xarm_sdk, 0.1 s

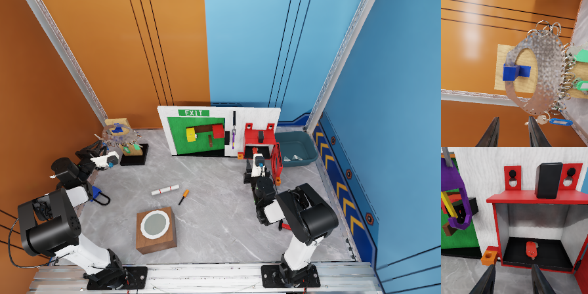R 406 -201 155, 100 8 -2, 8 -100 -2, 40. L 443 426 229, 98 -19 -1, -4 -13 -99, 33. Camera -123 -69 888, 64 0 -77, -1 -100 -1
right.set_servo_cartesian([405.6, -200.8, 155.4, -133.7, -88.1, -41.6])
right.set_gripper_position(356)
left.set_servo_cartesian([443.2, 426.4, 228.8, -90.8, -7.5, -101.0])
left.set_gripper_position(295)

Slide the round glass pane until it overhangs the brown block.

right.set_servo_cartesian([382.5, -184.6, 139.3, -147.8, -77.8, -23.4])
left.set_servo_cartesian([409.6, 409.1, 218.3, -100.3, -8.7, -98.7])
left.set_gripper_position(303)
